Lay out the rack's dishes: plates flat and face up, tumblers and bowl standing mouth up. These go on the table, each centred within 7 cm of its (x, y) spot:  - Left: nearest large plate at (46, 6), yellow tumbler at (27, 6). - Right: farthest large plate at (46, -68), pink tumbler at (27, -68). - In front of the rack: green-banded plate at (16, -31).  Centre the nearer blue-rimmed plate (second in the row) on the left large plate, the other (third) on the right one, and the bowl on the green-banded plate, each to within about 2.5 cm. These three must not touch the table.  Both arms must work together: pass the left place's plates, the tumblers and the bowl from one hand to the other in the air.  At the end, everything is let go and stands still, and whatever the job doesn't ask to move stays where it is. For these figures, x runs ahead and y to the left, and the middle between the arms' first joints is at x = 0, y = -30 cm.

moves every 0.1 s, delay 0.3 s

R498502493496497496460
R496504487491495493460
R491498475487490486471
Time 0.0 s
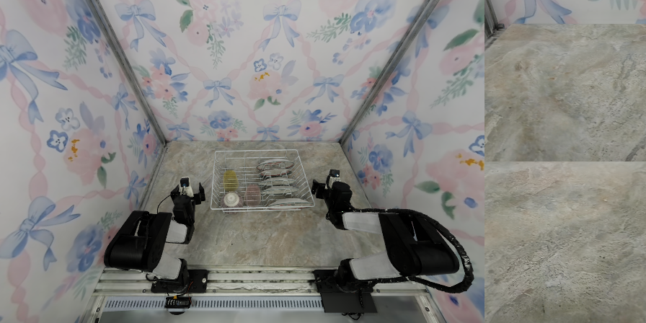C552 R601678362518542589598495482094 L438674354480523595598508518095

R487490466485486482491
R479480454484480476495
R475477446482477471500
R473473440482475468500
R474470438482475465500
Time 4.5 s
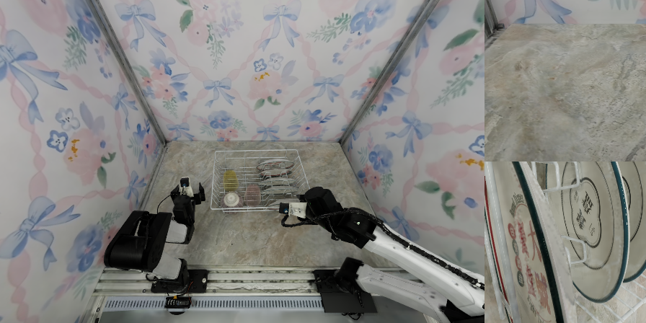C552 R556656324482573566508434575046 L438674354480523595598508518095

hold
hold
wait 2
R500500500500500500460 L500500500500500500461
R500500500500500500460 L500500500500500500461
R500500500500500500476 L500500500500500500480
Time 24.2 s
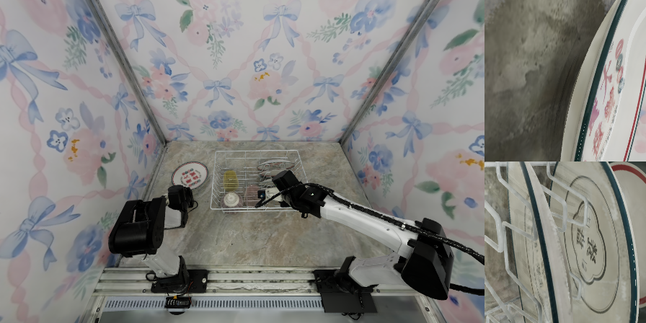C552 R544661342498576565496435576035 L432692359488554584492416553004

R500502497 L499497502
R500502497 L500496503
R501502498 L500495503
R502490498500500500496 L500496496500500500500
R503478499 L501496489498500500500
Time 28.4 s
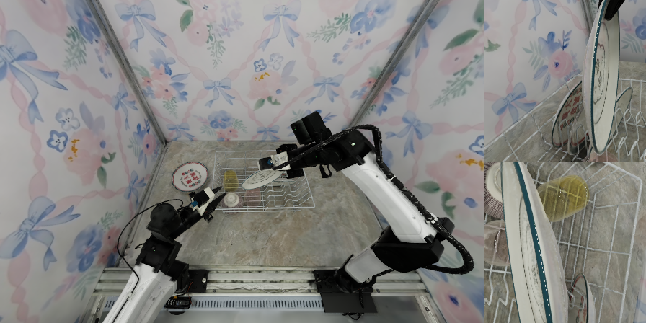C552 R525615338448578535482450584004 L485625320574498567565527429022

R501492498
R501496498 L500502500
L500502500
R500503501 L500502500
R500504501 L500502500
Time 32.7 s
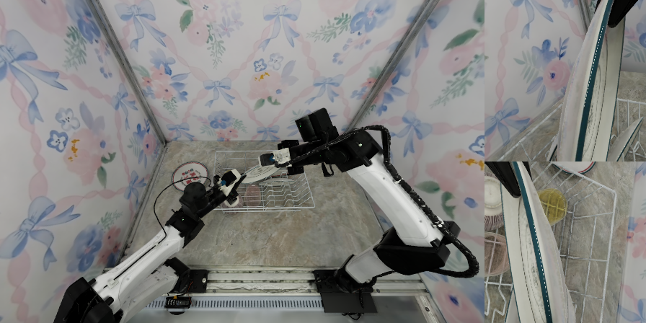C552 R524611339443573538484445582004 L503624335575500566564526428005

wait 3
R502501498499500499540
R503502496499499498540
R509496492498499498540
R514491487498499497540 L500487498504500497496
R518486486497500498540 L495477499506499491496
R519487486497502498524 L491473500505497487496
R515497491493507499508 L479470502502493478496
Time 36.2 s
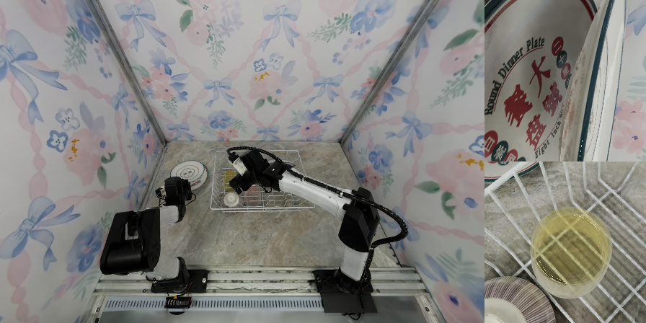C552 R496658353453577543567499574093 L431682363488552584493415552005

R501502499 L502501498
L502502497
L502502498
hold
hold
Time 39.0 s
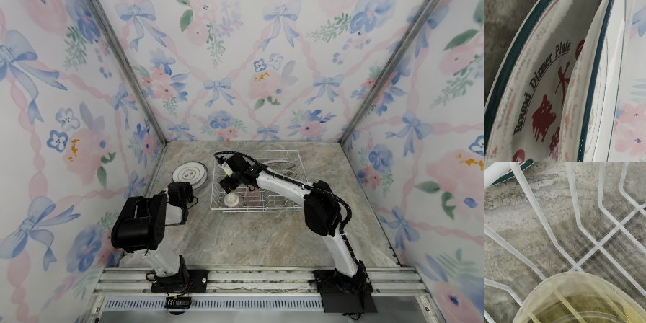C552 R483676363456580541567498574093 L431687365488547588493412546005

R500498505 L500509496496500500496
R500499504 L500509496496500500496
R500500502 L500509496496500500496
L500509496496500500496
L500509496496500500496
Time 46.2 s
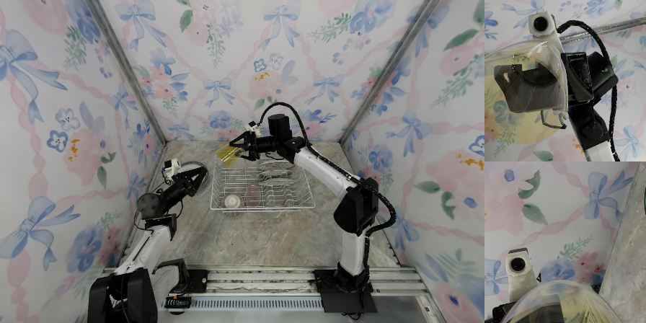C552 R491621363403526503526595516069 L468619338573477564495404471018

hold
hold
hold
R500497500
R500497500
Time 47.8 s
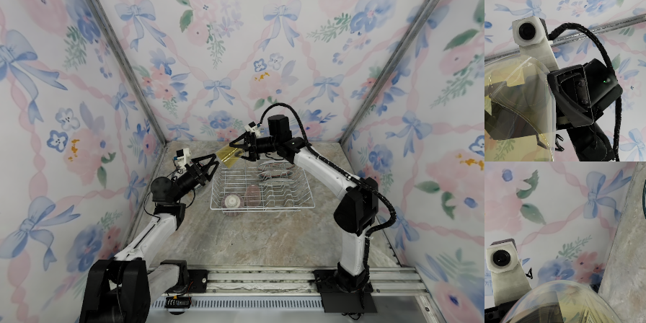C552 R491622363403526503526595516069 L480615348574478563496404471063

R500498499 L506504508
R500498500 L502505505
L501505504
R501498500 L501505503
L501505503
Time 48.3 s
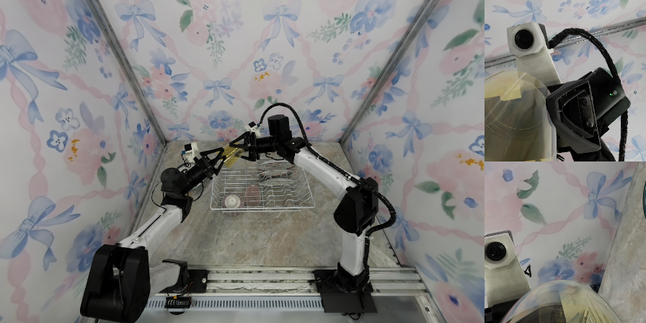C552 R491622363403526503526595516069 L484614352574478564497404471063

R500498499 L501505502
L501504502
L501502501
hold
hold
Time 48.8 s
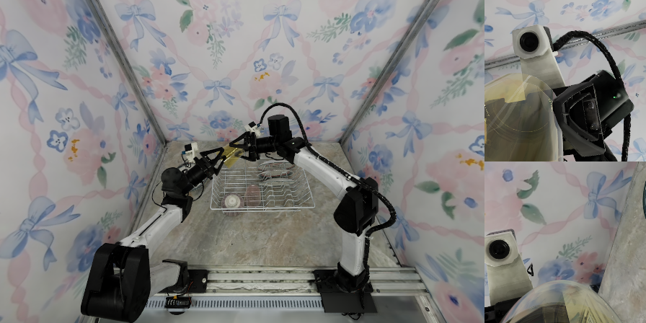C552 R491622363403526503526595516069 L484615353574479564497404472063

hold
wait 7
L500500500500500500460
L500500500500500500460
L500500500500500500460
L500500500500500500476
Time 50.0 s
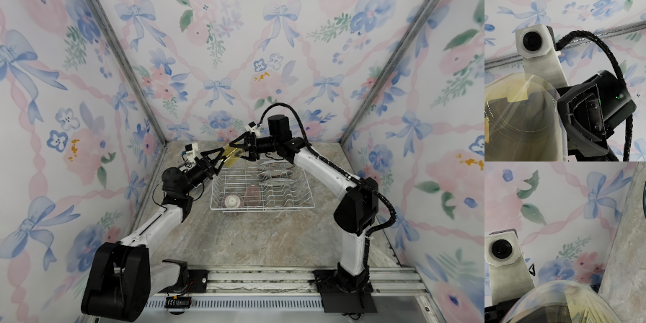C552 R491622363403526503526595516069 L484615353574479564497404473045

L500500500500500500488
L500500499502500501495
R501502500 L500501499502500501495
R501502500 L500501499502500501495
R501502499
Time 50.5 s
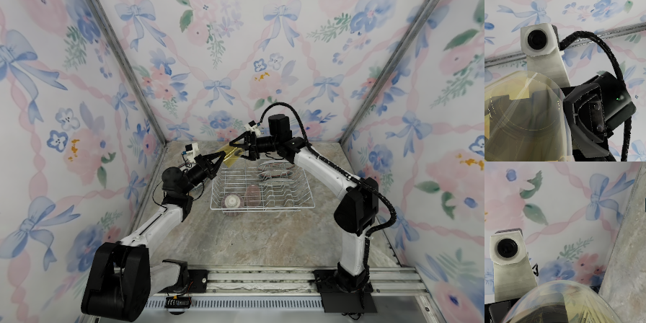C552 R490621363403525503525595518069 L485615353574479564495403474006

R501502499
R501502499
R501502499
R501502499
R501503499
R500503499
R500503499
R500503500
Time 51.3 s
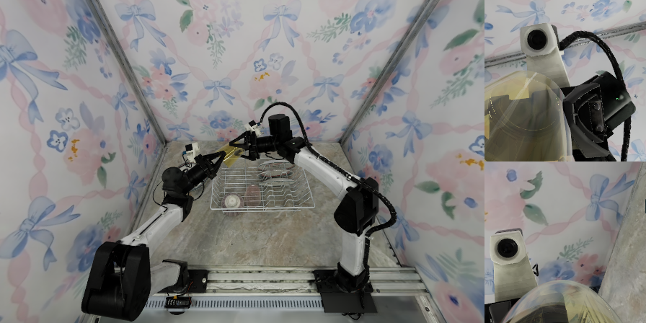C552 R491620363403525503525595518069 L485615353574479564495404474006

R501503500
R500503500
R500503500
R500502500
R500502500
R500502500
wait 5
R501501499499500499525
R503502499499499499525
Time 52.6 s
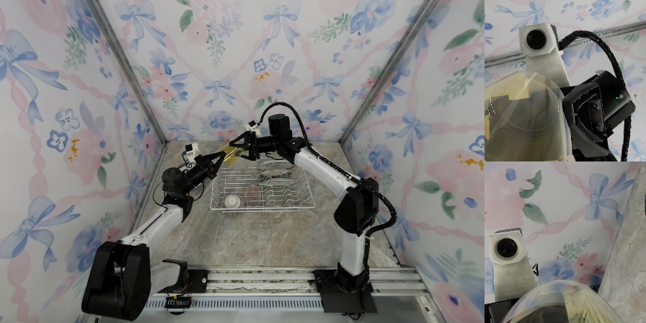C552 R491621363403525503525595518069 L485615353574479564495404473006

R512500497500498499521
R519492498508496502500 L499497501495501496495
R532488499516495502500 L498499501492501497495
R542488498521495501500 L497502501490501499495
R547503496533493494500 L495507498488501504495
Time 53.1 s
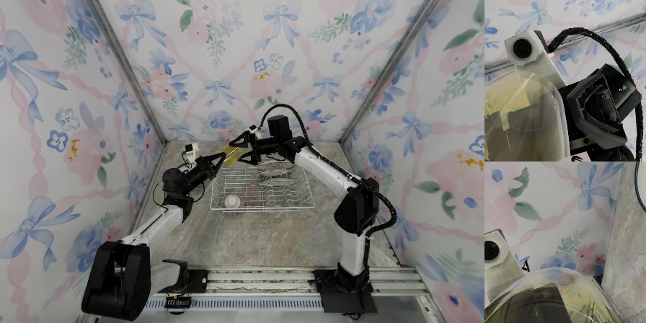C552 R493623361405530501530595504092 L485616352574480564502406467006

R546518494542491488500 L491509495487500507495
R547533492553487479500 L485513492484499512495
R549544494559485472500 L483518490481498516495
R550547497563483468500 L479524486477498520495
R551548500564481464500 L477531482474497523495
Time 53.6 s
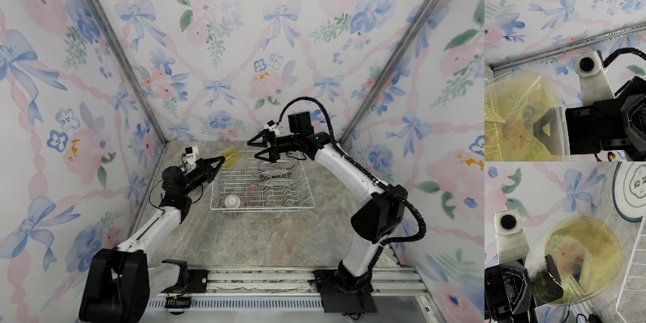C552 R513621359408538507539589524092 L482623352574495567512403479006

R551546503563479462500 L471539479470497526495
R549542507562478460500 L467546476467496528495
R548539510560477459500 L460548471464496533495
R547537513558477457500 L455549466462496536495
R545532517557476457500 L450549463459497538495
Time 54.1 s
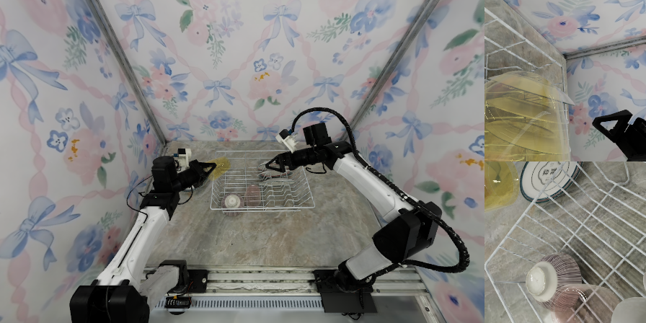C552 R533636353426563525558540571092 L472631349566533567544410501005

R544527520556477457500 L446548460458497540495
R539521522552478459500 L446547461457499540495
R534516523548480462500 L447546462458499540495
R525508526543482467500 L450545466460499537495
R519504527539485472500 L452544470463498535495
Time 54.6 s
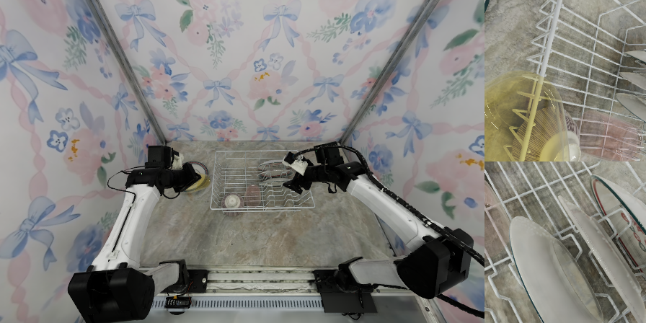C552 R552650349452574547543474586092 L454646343536582545581449529005

R510496530534488478500 L463546475469498529495
R504491531530490483500 L471549479475497523495
R496483534526492490500 L482542483483495515495
R489480535522493495500 L490538485488494508495
R488484532518494496500 L495525486492493504495
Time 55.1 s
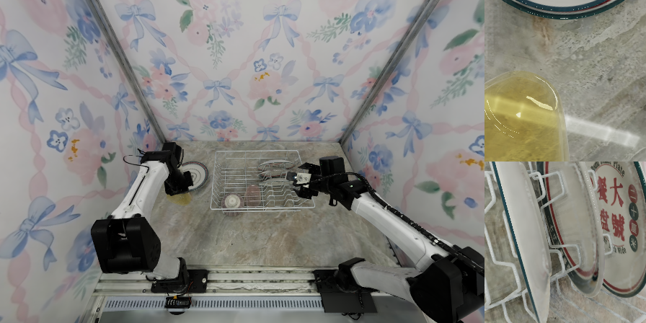C552 R560653352465568564521438576092 L440665338501600508594496533005

R488487530515494496500 L498516485493493502495
R490488525514494495500 L498509486493492502495
R491488521514494495500 L498506485493492502495
R491491518513494495500 L498504485493492502495
R491492517512494495500 L498504484493492502495
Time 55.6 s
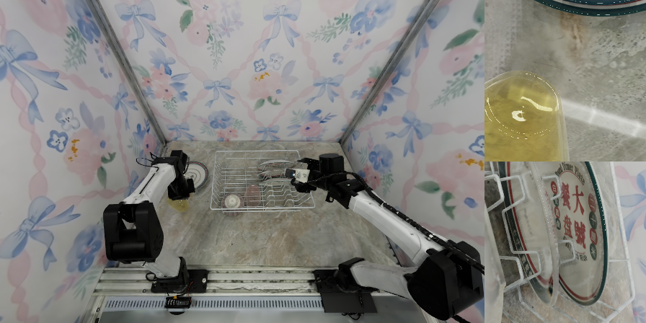C552 R559650358465562570520432570092 L438675337497600503595502532006

R491493516512494495500 L498504483492492502495
R491493516512494495500 L498504483492492502495
R493492515511494496500 L499503484493492502495
R495491513510495497500 L499502486494493502495
R496491510508496498500 L500501490495494501495
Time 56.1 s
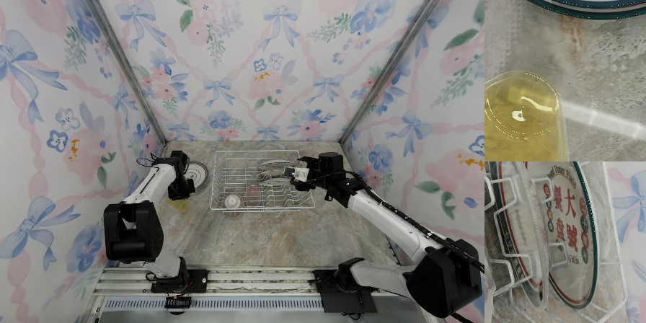C552 R558650359465561571518430569092 L438675337496600502595503532005

R497492507507498499500 L499500495497496500495
R498493504505499500500
R499496502
L500498502
R500501498 L500498503
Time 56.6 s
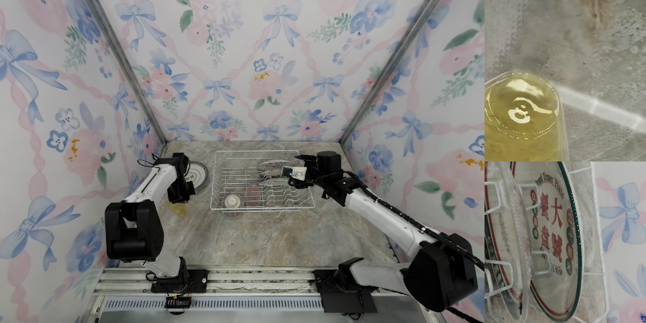C552 R557648362464556575513424564092 L438676333495600495592507538005

R500503498 L500498503
R501503498 L500498503
R501503498 L500498503
R501503498 L500498503
R501502498 L500498503
R501501499 L501499502
hold
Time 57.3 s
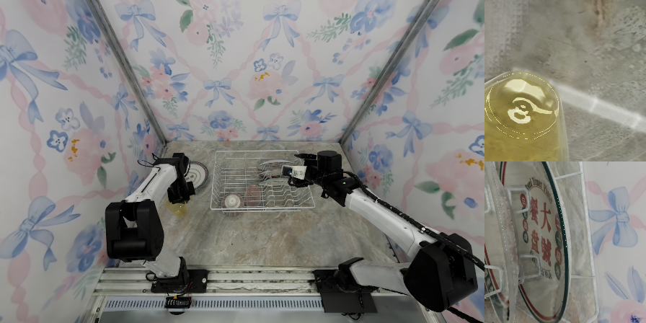C552 R557648363464555575513423563092 L438676333495600496592507538005

hold
hold
R501500499499500501460 L500502501
R501500499499500500460 L500503502501500500495
R499502505500501501460 L500506503
R497503511500502501476 L501509503502500500495
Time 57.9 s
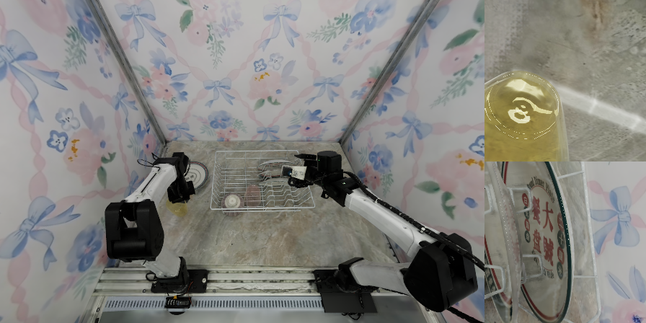C552 R557648363464555575513423563074 L438676333495600496592507538005

R493507520500502501486 L501513502
R489510529501503500500 L500516499
R486507534502502501500 L500517497
R484501535505501501500 L500517497
R486498533506501502500 L501514497
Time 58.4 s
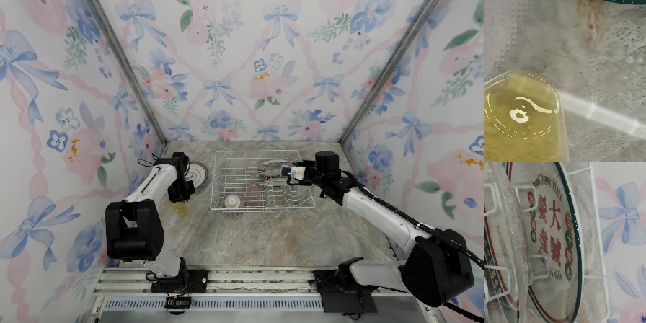C552 R556653365465559573514426566030 L438677334495600498592506538005

R487506528503500501500 L500512496498500500495
R490504522 L500510496
R491502517 L500509495
R493500511 L501508495
R494499508 L500508495
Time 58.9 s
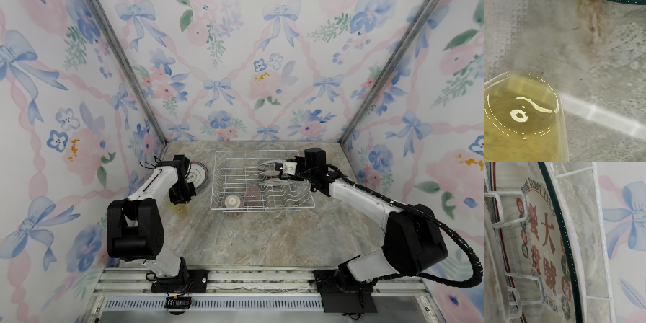C552 R552657374467558574515425565030 L438680334495600498592506538005

R494499507 L500508495
R494499506 L500508495
R494499507 L500508495
R494499506 L500508495
R495499505 L500508495
R497498503 L500508495
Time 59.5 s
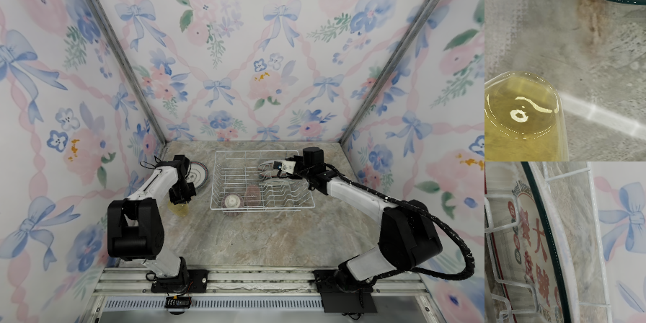C552 R552658376467557575515425564030 L438680334495600498592506538005

R499498502 L500508495
R499498501 L501508495
L501508495
L500508495
L500508495
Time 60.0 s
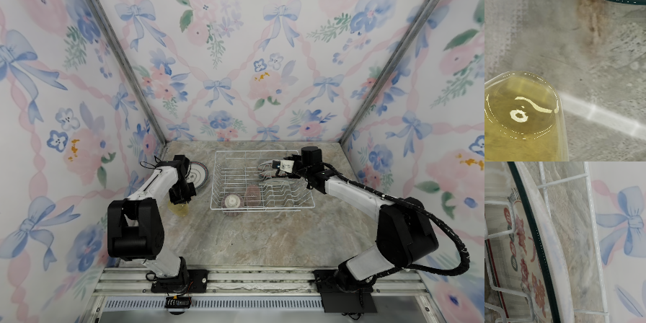C552 R550658377466557575515425564030 L438680334495600498592506538005

L500508495
L500508495
L500508495
L500508495
L500508495
R501500500500500500470 L500508495498500500523
R500500500500500500470 L500508495498500500523
R500500500500500500490 L500506496498500500517
hold
L500498502
L500498502
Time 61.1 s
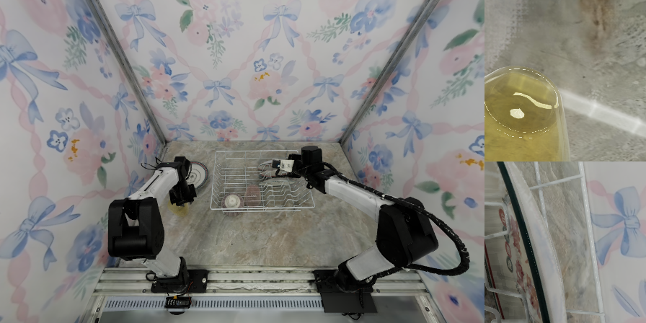C552 R550657378466556576516424563005 L438683333495600496592507538027

R500488499500499500496 L501491497499500500500
R499475500502499501496 L501485493497500500500
R499454500504499502496 L501471493497500500500
R499434501507499503496 L500459496
R499422501508499504496 L506453502502506502500
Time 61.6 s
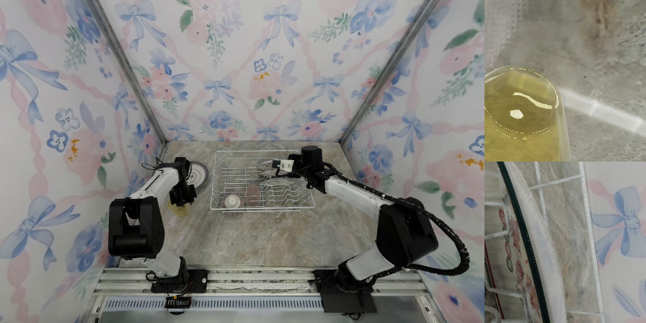C552 R550657377466557575515425564005 L438682332495600495592507538027

R500414500510499504496 L512453504506512503500
R500412501511500505496 L528458506510524505500
R500414503511500506496 L539462509515532507500
R505416503511505513496 L553467512519541509500
R510418502510510520496 L560470516523546509500
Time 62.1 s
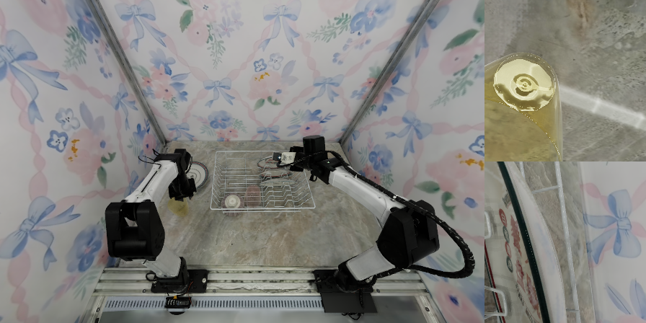C552 R550643378467560572514427567005 L442669335493600499595507529027

R517435500507516530496 L566476518525549510500
R523446499504521536496 L568481517525550510500
R531451498504527544496 L571483517526550510500
R534456497504530549496 L574481519527550510500
R536461497504532553496 L577479519529550509500
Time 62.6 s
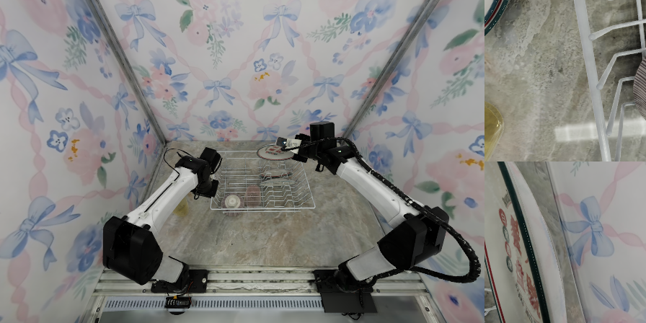C552 R552630378465557575534434567005 L468662337492596526594516470027

R537460498506532554496 L579477519530551508500
R538460499508533555496 L578478518530548507500
R539460499510533555496 L578479518529546506500
R539462499511533554496 L572481520527539504500
R539464499512533554496 L566481520525534502500
